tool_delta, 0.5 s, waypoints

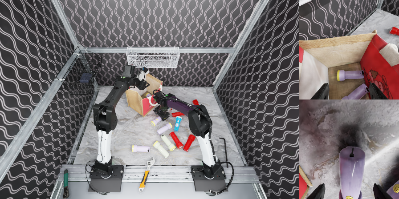R 79 840 502, -14 99 7, 64 14 -76, 69. L -30 641 676, 63 58 52, 64 -1 -77, 59. Camera 891, 0 78 63, 100 0 0

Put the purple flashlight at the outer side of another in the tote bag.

R500502530497501502501 L500501500500500500501
